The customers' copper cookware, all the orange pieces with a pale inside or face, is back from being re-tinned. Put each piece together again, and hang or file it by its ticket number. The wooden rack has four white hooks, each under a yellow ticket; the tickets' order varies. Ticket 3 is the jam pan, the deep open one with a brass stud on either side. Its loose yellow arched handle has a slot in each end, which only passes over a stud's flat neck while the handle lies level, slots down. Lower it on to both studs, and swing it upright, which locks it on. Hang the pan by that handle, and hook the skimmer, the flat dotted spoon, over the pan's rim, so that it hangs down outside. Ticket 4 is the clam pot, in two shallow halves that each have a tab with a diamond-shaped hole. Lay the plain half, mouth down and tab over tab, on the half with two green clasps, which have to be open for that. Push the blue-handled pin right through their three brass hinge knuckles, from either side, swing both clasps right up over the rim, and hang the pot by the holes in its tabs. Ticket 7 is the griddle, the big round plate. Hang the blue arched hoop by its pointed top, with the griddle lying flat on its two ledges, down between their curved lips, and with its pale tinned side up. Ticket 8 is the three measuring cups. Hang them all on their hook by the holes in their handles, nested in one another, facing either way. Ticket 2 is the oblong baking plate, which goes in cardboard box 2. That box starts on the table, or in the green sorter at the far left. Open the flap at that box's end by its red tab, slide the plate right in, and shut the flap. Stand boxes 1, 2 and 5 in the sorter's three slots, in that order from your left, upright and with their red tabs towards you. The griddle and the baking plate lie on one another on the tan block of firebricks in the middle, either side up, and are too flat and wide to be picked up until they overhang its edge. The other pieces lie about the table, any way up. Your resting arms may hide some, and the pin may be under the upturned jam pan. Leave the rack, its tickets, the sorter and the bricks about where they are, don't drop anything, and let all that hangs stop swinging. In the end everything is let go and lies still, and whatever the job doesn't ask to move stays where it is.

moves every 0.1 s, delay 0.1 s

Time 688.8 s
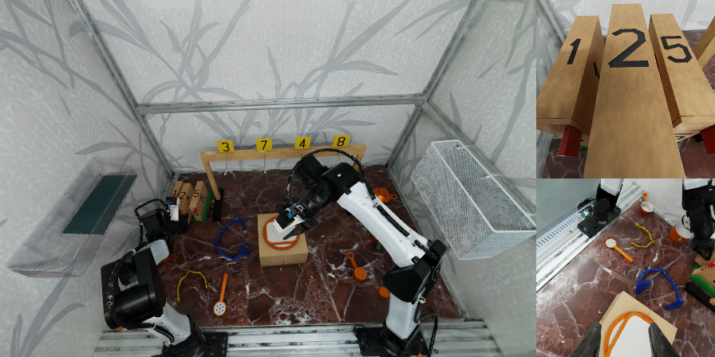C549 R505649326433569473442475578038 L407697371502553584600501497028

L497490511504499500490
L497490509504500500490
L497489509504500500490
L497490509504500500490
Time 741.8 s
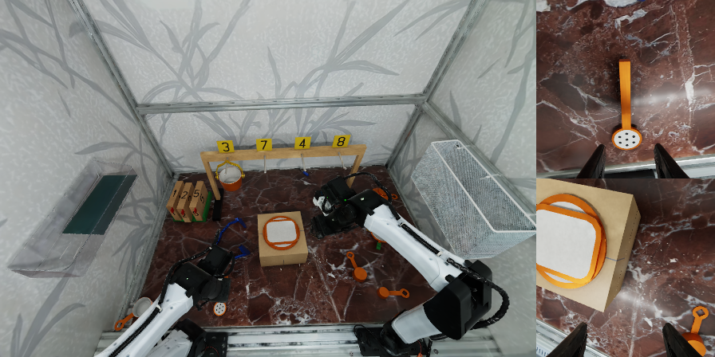C549 R541677340472594517592522532063 L455700298501599514600500490043

L500510505500499500500
L500519508499499501500
L500523510
L501521511
L502518510
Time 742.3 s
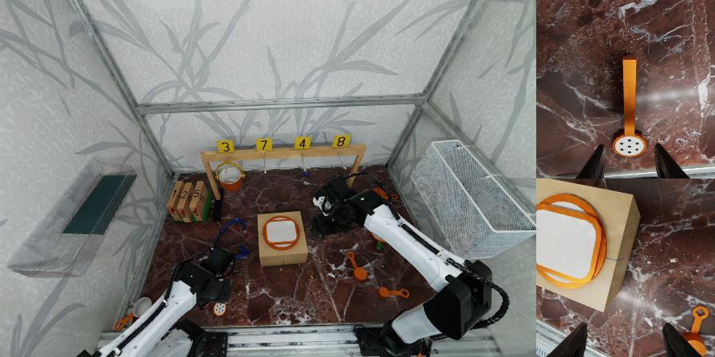C549 R541677340472594517592522532063 L454706298499600510600502492043

L502514508503500498500
L502512507
L502511506
L502509505
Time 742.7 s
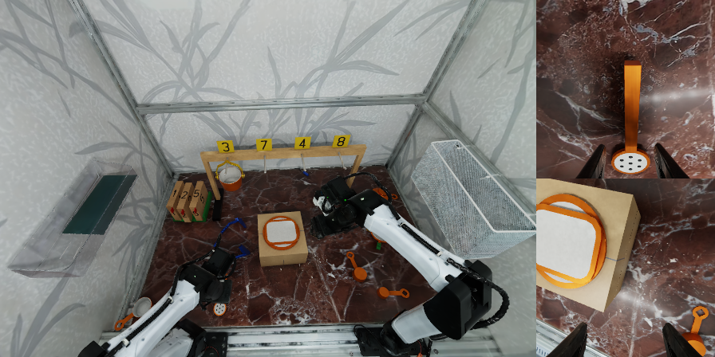C549 R541677340472594517592522532063 L454710298500599511600501492043

L501509505
L501509505
L501510505
L501507504
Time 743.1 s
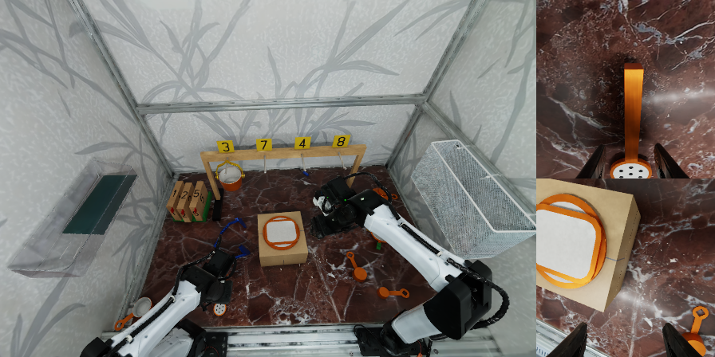C549 R541677340472594517592522532063 L454713299500599511600501492043

L502504505
L502502505
L501502504
L501501503
